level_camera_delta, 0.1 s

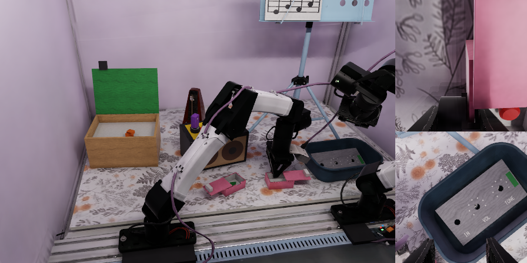R 461 454 815, 16 75 64, 90 15 -40, 33. L 267 658 829, -4 100 -2, 7 -2 -100, 24. Camera 688, 0 52 85, 100 -1 0

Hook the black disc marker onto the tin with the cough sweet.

R500500500500500500501 L494502500499499502493
